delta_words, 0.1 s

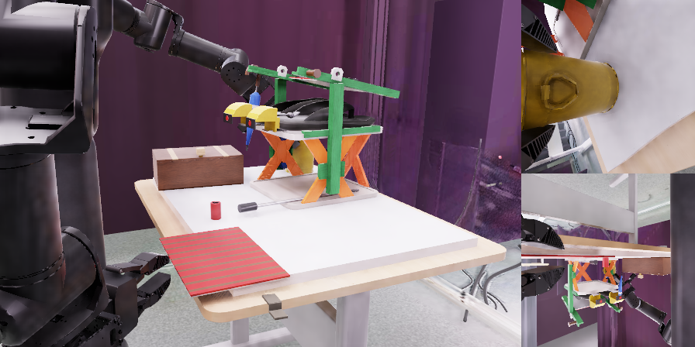R -160 330 678, 38 1 93, 1 -100 1, 23. L 132 259 1368, 63 74 -23, 34 0 94, 92. Camera 336, 0 24 97, 100 0 0

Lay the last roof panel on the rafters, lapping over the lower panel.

R right 3 up 1 away 1 tipaway 0 close 1 L right 0 close 41
